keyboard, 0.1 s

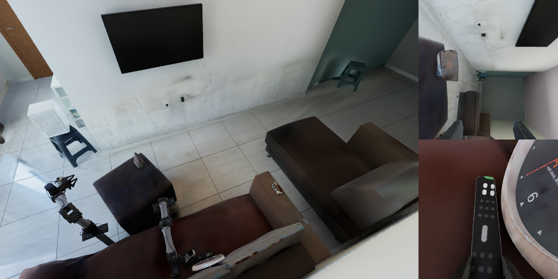R -109 1770 341, 87 45 19, 33 -26 -91, 30. L -1180 1492 910, 46 5 89, 2 -100 5, 50. Camera 1834, 0 74 67, 100 0 0

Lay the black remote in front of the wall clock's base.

R> d1 f4 x7
